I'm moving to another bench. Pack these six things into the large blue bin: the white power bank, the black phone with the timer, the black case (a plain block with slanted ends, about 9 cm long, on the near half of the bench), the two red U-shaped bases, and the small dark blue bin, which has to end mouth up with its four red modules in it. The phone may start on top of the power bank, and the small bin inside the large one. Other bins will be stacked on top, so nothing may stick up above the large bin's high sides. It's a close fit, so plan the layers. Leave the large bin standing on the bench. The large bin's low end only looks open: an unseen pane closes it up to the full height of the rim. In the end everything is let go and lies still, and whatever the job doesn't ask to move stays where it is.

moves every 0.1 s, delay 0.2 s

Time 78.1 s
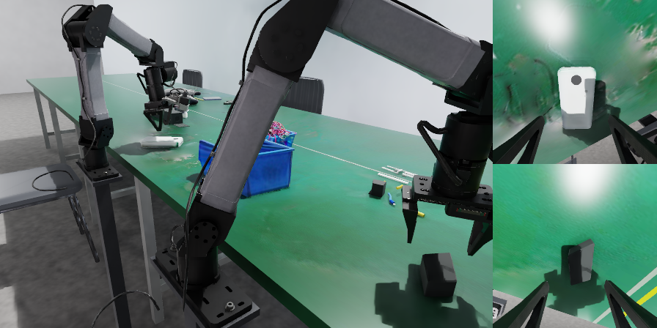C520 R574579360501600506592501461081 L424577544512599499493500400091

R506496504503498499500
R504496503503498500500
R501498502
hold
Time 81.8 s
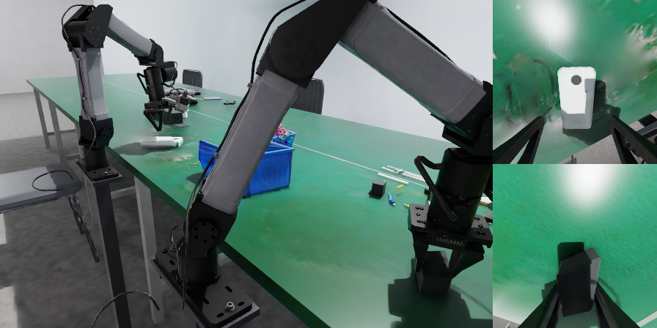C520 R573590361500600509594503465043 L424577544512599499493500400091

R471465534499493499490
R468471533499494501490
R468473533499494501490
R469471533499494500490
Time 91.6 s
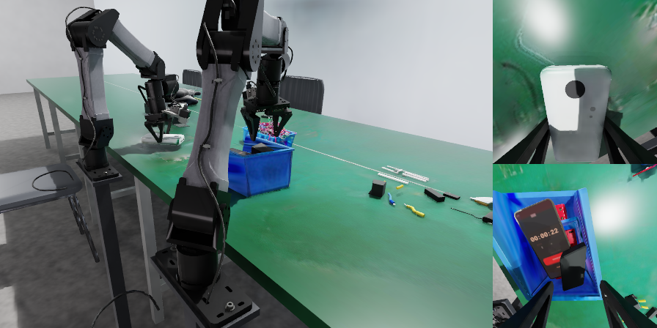C520 R511563461496599514589498545077 L425586539510599496486497401068

R514504451494499501500 L526460472501510500490
R514508455495499501500 L526459472502510500490
R513508458496498501500 L526458472502510499490
R513506461498498500500 L525458472502509499490
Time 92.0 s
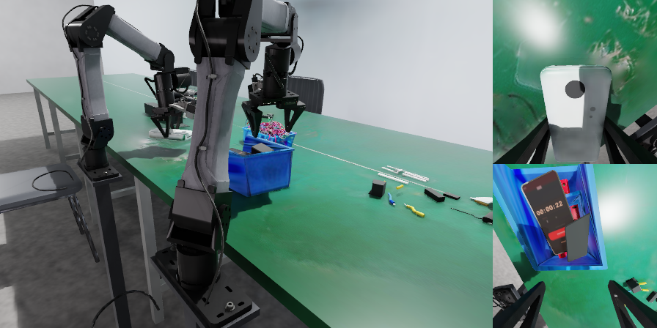C520 R515558448496599512590498544091 L434580530509599493471496404068

R514504463 L525458472502509499490
R515504464 L524459471502509499490
R515505465500497500500 L524461470501510499490
R514506466500497501500 L524464469501510500490
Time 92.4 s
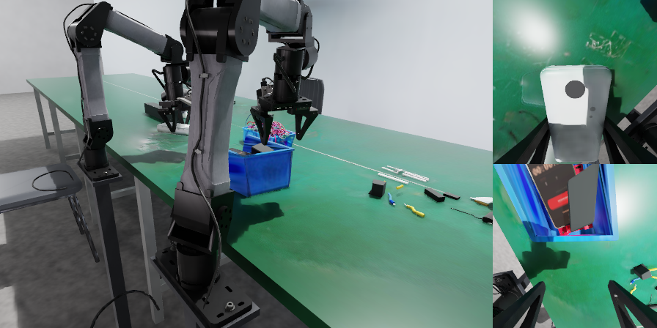C520 R520559434496599510590500543091 L444573521508599492458496409068

R512506468500496501500 L524468468500510501490
R511506471500496501500 L525472468499510501490
R507506478500496501500 L524476468499510501490
R504506484500497501500 L524477468499510501490
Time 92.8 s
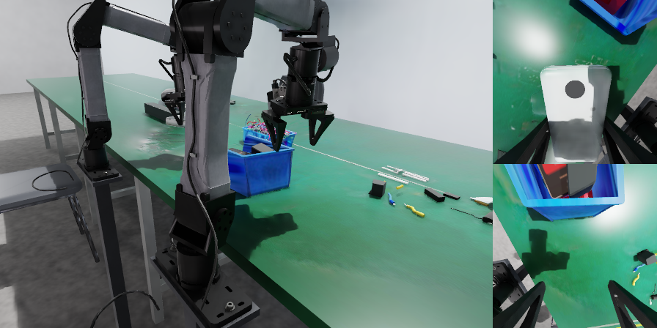C520 R526558422496599510591499542091 L453565512508599492445497416068

R500507492499497502500 L526478466499510500490
R498507497499497502500 L527480466499510500490
R498507499 L527482465499510500490
R498507500 L527484465498510500490
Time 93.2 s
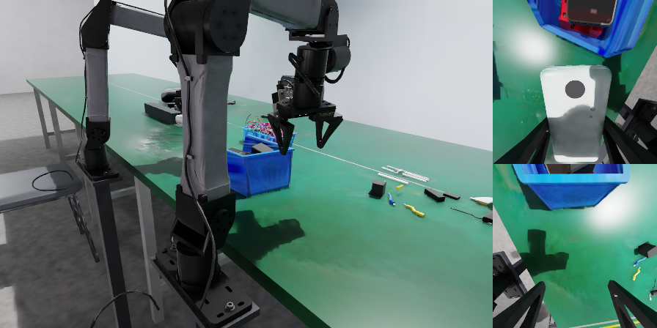C520 R528558417497599510590498544091 L462563502505599490434496425068

R497507500 L527485465498510499490
R497507499 L527485464497510499490
R498506499 L527484463497511499490
R499505500 L527484462497511499490
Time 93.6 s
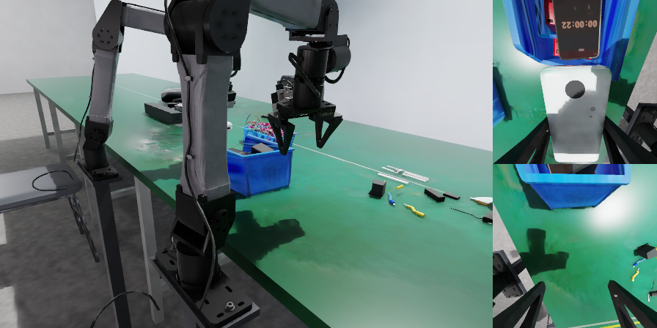C520 R528558417496599510589498545091 L472563492503599489425495434068

R500503501 L525484462496511499490
R500503501 L520485465496510499490
R500503500 L514485470496509499490
R500503500 L510485475496508499490
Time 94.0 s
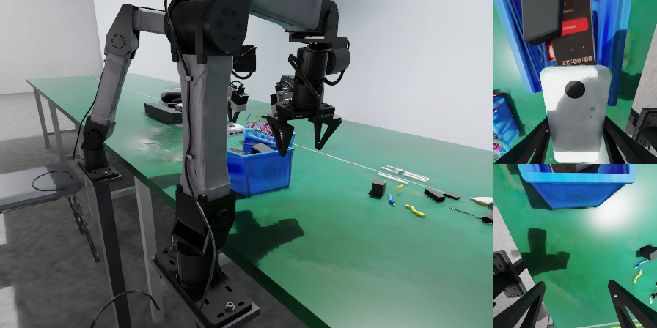C520 R527559417496599510589499546091 L482563483503599489418496443068

R500503500 L508484478496507500490
R500502500 L507484479496506499490
R500502500 L505484480496506499490
R500502500 L503484481496505500490
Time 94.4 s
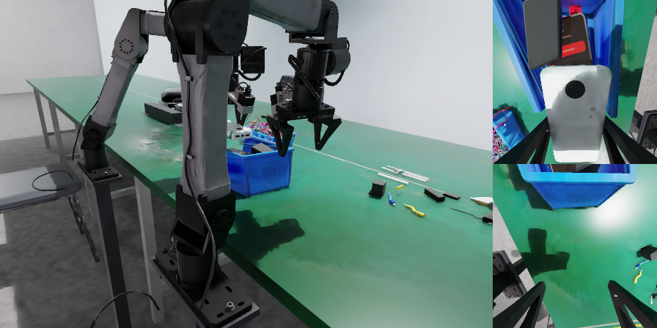C520 R527559417495599510589499546091 L487563478502599488414495449068

L501484483497504500490
L502485484497504499490
L500485483497504499490
L502485483497505499490
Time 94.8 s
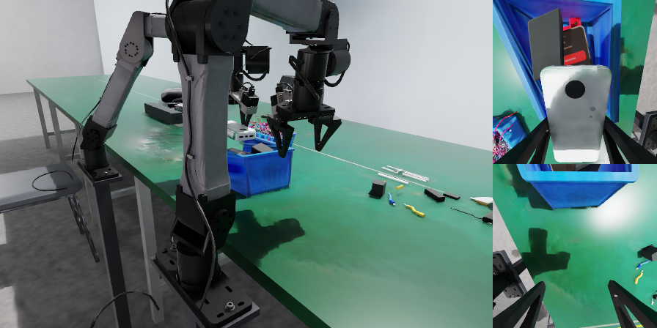C520 R527560417495599510589500546091 L490563475501599487413495452068

L502485484496504499490
L500485486496504499490
L497485488497503500490
L497485489497502499490
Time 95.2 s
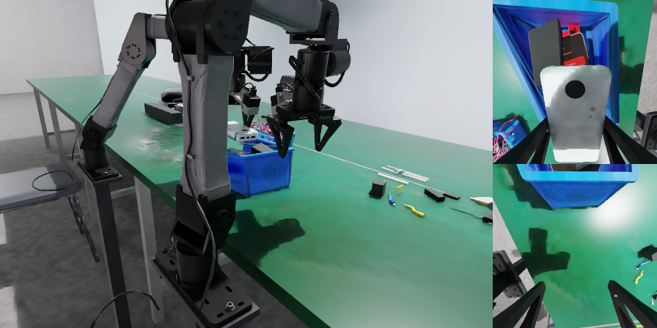C520 R527560417495599510589500546091 L491563473501599486411495454068

L497484489497502499490
L497485489497502499490
L497486490497502499490
L498491493
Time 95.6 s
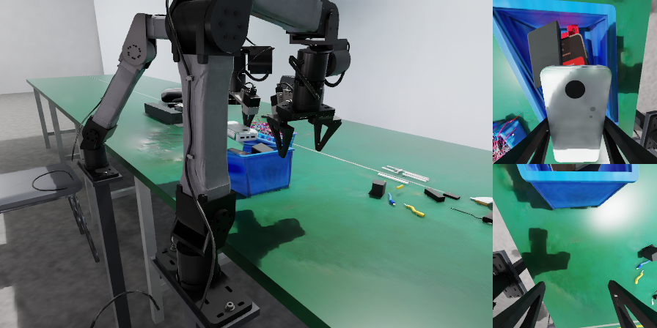C520 R527560417495599510589500546091 L491562473501599486411494455068

L497495497
L499497500
L500497501
L501497501
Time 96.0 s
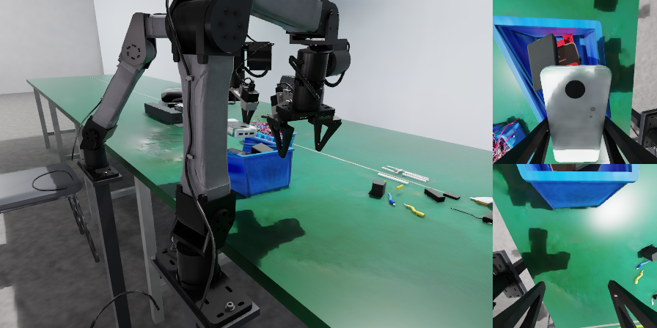C520 R527560417495599510589500546091 L490560470500599484410493456068

L501497501
L501498501
L501498501
L501498501
L501498501
L501498501
L501498501
L501498501
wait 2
L499504495499499501490
L498510490498499502490
L497516489497498504490
L497522488497498505490
L498525490499497504490
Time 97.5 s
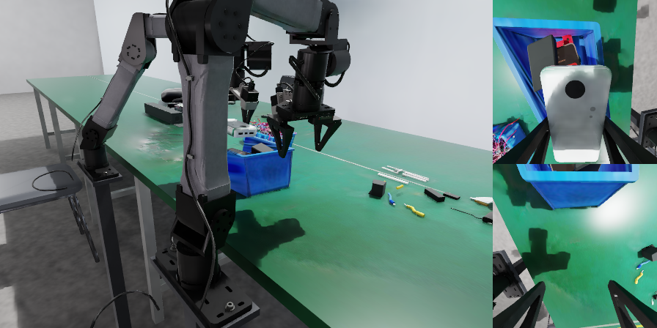C520 R527560417495599510589500546091 L490560470500599483410493456068

L500527493500497504490
L502526496501498502490
L503525497502498501490
L503525498503499500490
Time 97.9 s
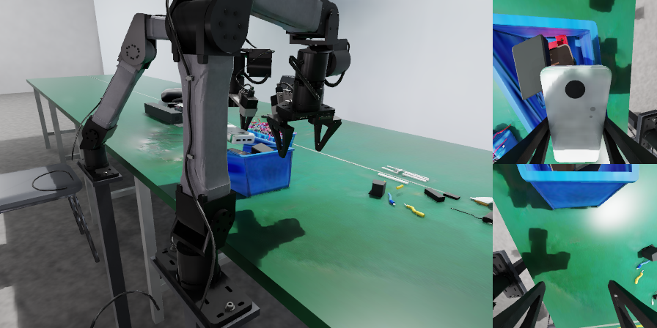C520 R527560417495599510589500546091 L489564468497598482411489456068

L502524499504499500490
L502521500505499498490
L502519502505499497490
L502517503506499496490
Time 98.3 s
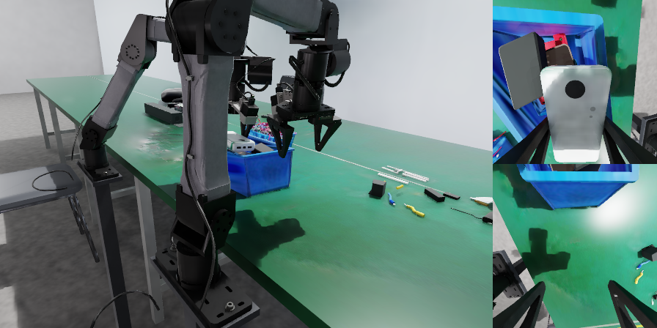C520 R527560417495599510589500546091 L489569467497598482411489456068

L503512504507500495490
L504508504507500493490
L504506504507500493490
L503504504506499494490
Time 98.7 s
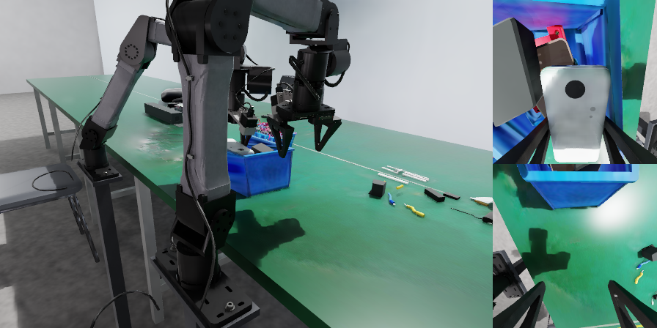C520 R527560417495599510589500546091 L489574467497599484410490457068

L503503504505499495490
L503503504504499496490
L503503504504499497490
L502503504504499497490
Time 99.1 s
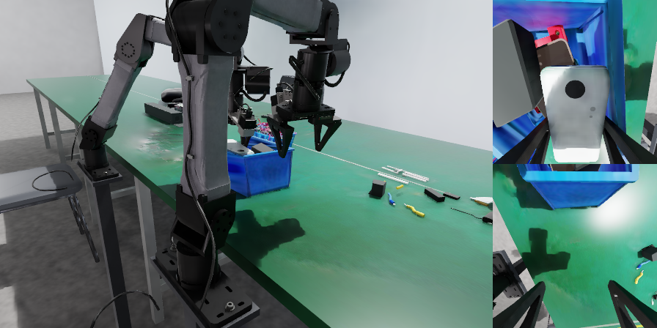C520 R527560417495599510589500546091 L489575467500599486410494458068

L502503504504499497490
L502503504504499498490
L502502504503498499490
L501502504
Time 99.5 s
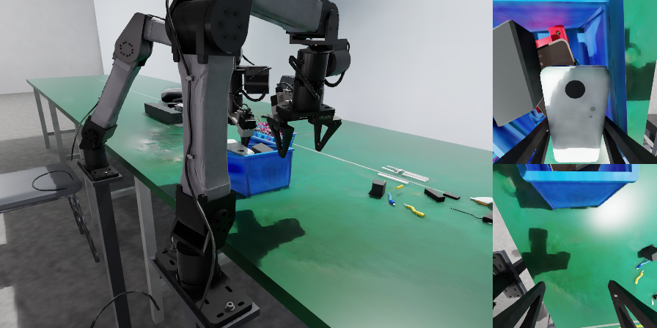C520 R527560417495599510589500546091 L489575467501599487409496458068

L500502504
L500502503
L500502503
L500502503
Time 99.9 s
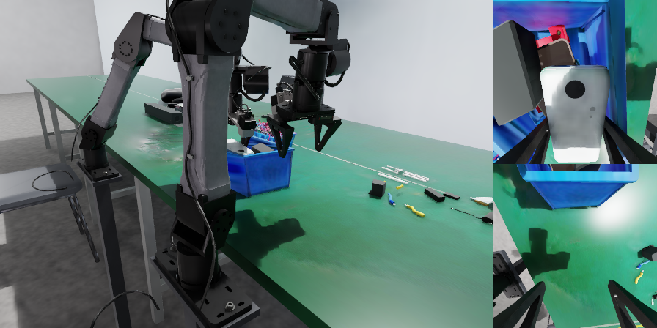C520 R527560417495599510589500546091 L489575467502599488410496457068

L500502503
L500502503
L500502502
L500502501
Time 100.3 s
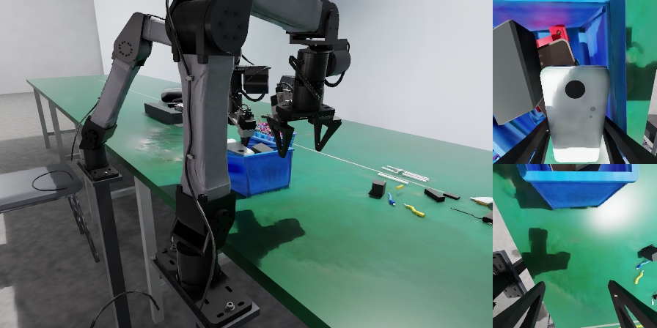C520 R527560417495599510589500546091 L489575467502599489410497457068

L500502501
L500502501
L500502501
L500502501
L500502501
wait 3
L500502501500500500514
L500502501500500500507
L500501501500500500506
L499500497
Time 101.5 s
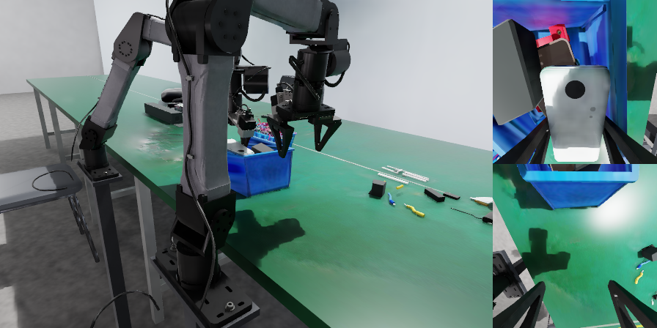C520 R527560417495599510589500546091 L490575468503600491410499456077

L498500497
L498500497
L499500497
L499500497
L499500497
L499490497497501501500
L499481496495500502500
L498467496493500503500
L497457496491499505500
